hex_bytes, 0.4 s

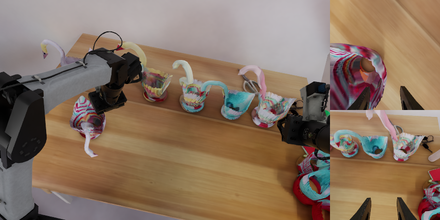R 377 454 287, 7 75 66, 100 0 -10, 39. L -145 611 414, -28 95 16, 81 14 58, 45. Camera 715, 8 82 57, 99 -10 0

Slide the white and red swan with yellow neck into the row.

80080080080080080090B8027F88097FE803809809
